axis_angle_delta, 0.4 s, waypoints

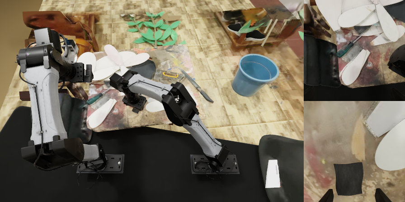R 281 103 36, 6 -8 -100, -46 -89 4, 54. L 274 305 303, 45 0 -89, 1 -100 1, 95. Camera -144 6 843, 50 2 -87, 1 -100 -2

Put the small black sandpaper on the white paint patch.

right position: 0.4 0.1 -2.9; rotation: 0.73 -0.63 0.28 1.8; gripper: 5.5
